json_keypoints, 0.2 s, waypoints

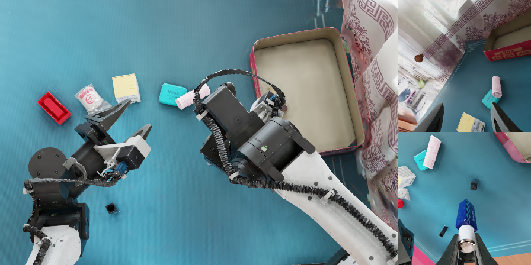R 225 -32 173, 15 20 -97, -58 -77 -25, 19. L 303 116 166, 70 -70 -14, -61 -49 -62, 57. Camera 60 19 1058, 23 -1 -97, -6 -100 0
{"right": {"points": [206.4, -56.8, 289.0, 235.8, -17.5, 177.8, 213.4, -47.3, 168.0]}, "left": {"points": [219.2, 200.1, 183.5, 279.6, 97.5, 142.4, 326.7, 134.7, 190.2]}}

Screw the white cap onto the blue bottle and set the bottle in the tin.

{"right": {"points": [249.7, -100.1, 297.0, 271.3, -44.2, 192.2, 265.7, -67.0, 182.0]}, "left": {"points": [217.8, 142.4, 178.7, 257.5, 25.4, 153.8, 315.1, 62.9, 188.6]}}
